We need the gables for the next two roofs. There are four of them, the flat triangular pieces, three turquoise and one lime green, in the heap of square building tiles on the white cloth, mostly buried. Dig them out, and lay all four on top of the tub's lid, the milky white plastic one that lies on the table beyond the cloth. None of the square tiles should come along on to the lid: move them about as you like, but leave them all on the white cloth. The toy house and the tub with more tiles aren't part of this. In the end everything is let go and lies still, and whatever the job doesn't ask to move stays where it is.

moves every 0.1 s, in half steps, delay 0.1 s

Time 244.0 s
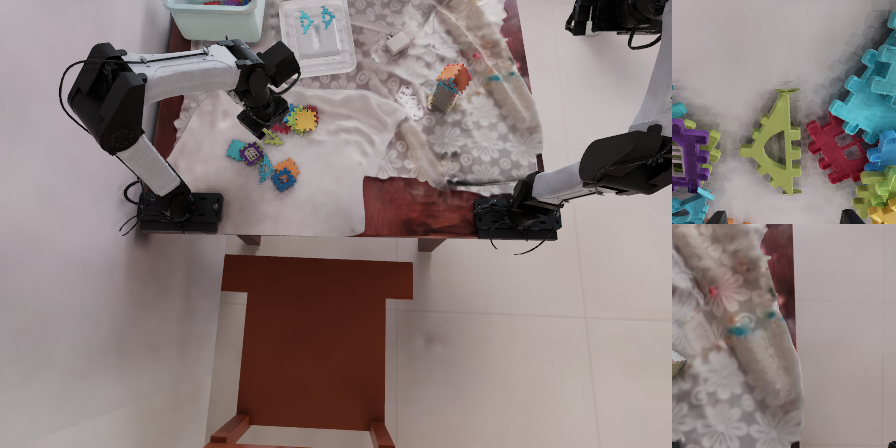C575 R616657385503589546600499497095 L457721364500600499568500573053

L483504482498500507500
L481502481497502510500
L481500481497502510500
L481500481497502510500
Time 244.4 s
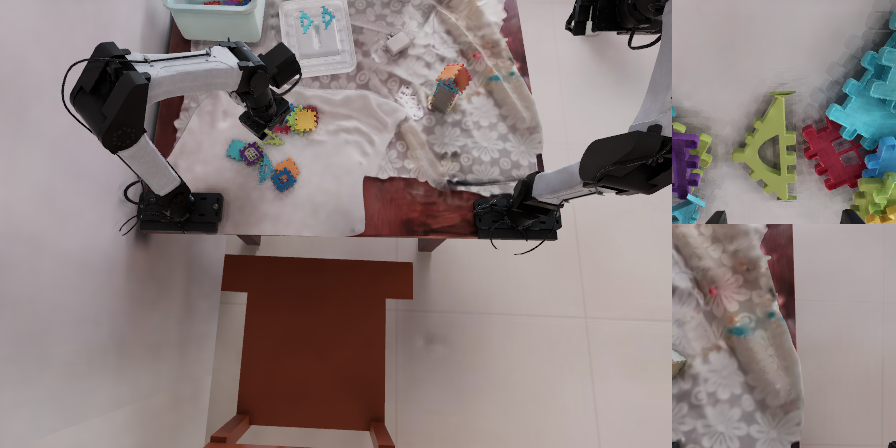C575 R616657385503589546600499497095 L458721365501600500568499573053

L481500481497502510500
L481500481497502510500
L481500481497502510500
L479500482497502510500
L480500486496500508500
L486498490
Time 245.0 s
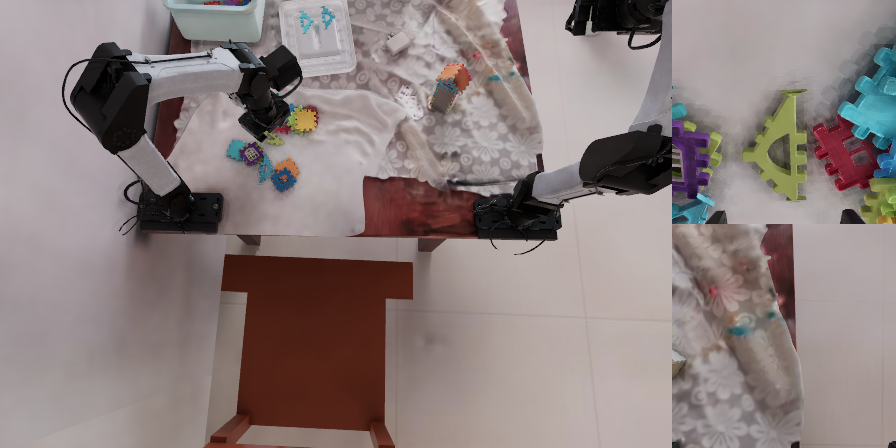C575 R616657385503589546600499497095 L457722363499600499569502573053

L490496495
L492496494
L492496496
L492496496
L492496496
L492496496
L492496496
L494496496
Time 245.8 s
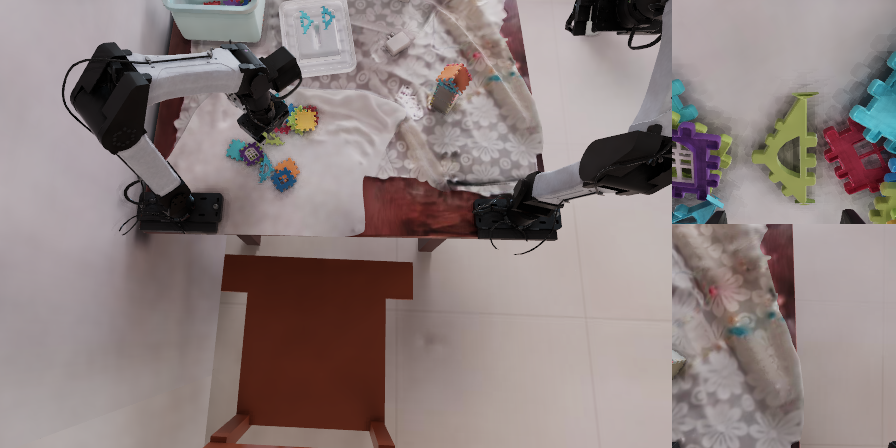C575 R616657385503589546600499497095 L456722362497600498568503573053

L495496498
L497496499
L500494500
L500494500
